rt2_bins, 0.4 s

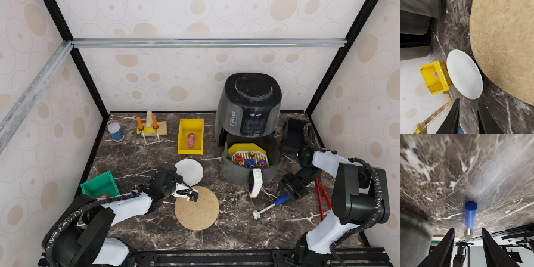R 227 -289 42, -17 36 -92, -89 -46 -1, 46. L 295 134 58, 62 -32 -72, -63 34 -69, 29. Camera -121 58 884, 63 -2 -78, -2 -100 1

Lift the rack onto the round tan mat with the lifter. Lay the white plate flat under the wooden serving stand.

0 124 129 118 129 132 129 133 132 130 111 131 135 130 177
